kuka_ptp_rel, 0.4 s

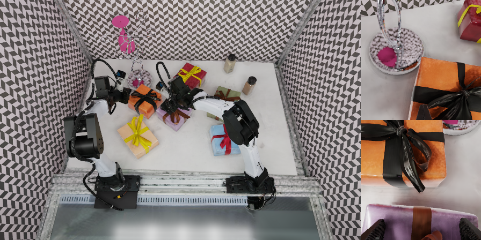R joints 43 123 93 -20 -7 -11, 389 93 94, 36 52 -77, 84 -55 2, 80. L joints 8 94 53 -2 29 17, 434 283 128, 70 -39 -60, -41 -90 11, 0. Camera -184 20 1004, 46 0 -89, 1 -100 0

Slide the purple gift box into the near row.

R: PTP_REL {A1 1.14, A2 -4.07, A3 -6.78, A4 3.43, A5 0.52, A6 0.64}
R: GRIP(80.2)
L: PTP_REL {A1 8.93, A2 13.12, A3 5.42, A4 16.68, A5 18.44, A6 -0.36}
L: GRIP(79.7)
